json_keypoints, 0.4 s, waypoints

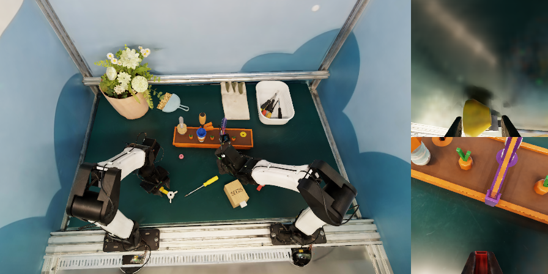R 304 -58 57, 61 17 -78, 26 -96 0, 14. L 184 200 24, -26 -30 -92, 74 -67 1, 37. Camera -88 44 935, 49 -2 -87, -3 -100 1
{"right": {"points": [230.8, -78.3, 149.9, 299.5, -42.2, 56.9, 308.3, -74.7, 56.9]}, "left": {"points": [215.6, 236.3, 134.3, 205.1, 181.1, 24.5, 162.9, 219.5, 24.1]}}

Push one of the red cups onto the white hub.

{"right": {"points": [230.5, -78.9, 149.2, 300.8, -49.3, 56.1, 306.0, -68.6, 56.0]}, "left": {"points": [213.3, 237.0, 126.9, 203.6, 180.5, 17.6, 160.4, 219.8, 16.7]}}
